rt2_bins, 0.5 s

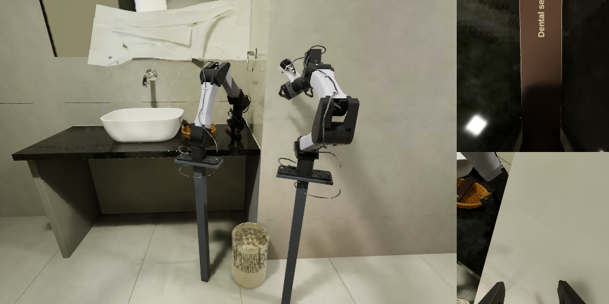R 187 -116 307, 75 57 -34, 66 -63 40, 50. L 417 175 18, 34 18 -92, 60 -80 7, 31. Camera -856 -182 431, 88 28 -38, 30 -95 0

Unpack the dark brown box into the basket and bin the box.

0 121 138 127 126 124 141 117 97 155 180 124 140 72 255
